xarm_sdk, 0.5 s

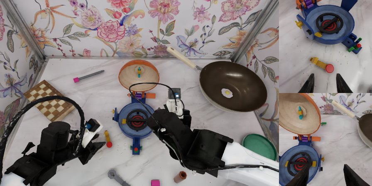R 286 -100 201, 86 -2 -51, 0 -100 3, 61. L 224 151 85, 51 -58 -64, -73 -68 3, 39. Camera 8 8 696, 58 -1 -81, 0 -100 1
right.set_servo_cartesian([286.3, -99.8, 200.8, 176.3, -59.0, 3.2])
right.set_gripper_position(545)
left.set_servo_cartesian([223.7, 151.1, 85.1, 177.6, -50.3, -45.4])
left.set_gripper_position(345)

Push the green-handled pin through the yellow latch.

right.set_servo_cartesian([359.0, -119.7, 234.2, 180.2, -60.4, 18.2])
right.set_gripper_position(556)
left.set_servo_cartesian([222.6, 153.7, 79.1, 179.4, -44.3, -26.5])
left.set_gripper_position(354)
